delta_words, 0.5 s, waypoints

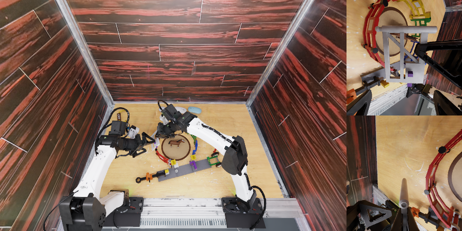R -87 710 420, -65 76 5, 75 64 12, 7. L -131 701 354, 71 65 27, 61 -76 22, 83. Camera 911, 0 78 62, 100 0 0

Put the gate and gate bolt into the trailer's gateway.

R right 35 up 13 near 55 tipaway 21 ccw 23 tipright 4 close 7 L right 1 tipaway 0 open 1
